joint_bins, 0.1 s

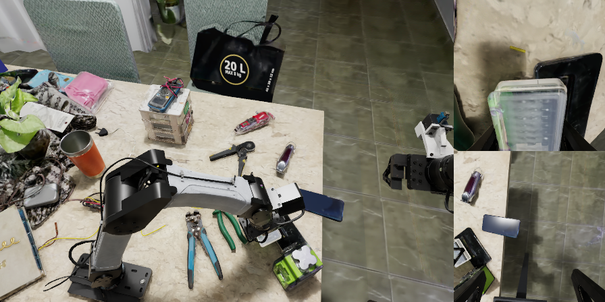R joints -8 74 88 -79 -7 -12, 273 -330 278, 43 5 -90, 8 -100 -2, 95. L joints -63 116 78 -40 -6 -98, 206 -56 28, 19 -15 -97, 55 -80 23, 63. Camera -104 -17 778, 59 13 -80, 21 -98 0

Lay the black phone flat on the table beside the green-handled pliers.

137 124 117 136 130 131 255 129 123 129 122 128 129 62
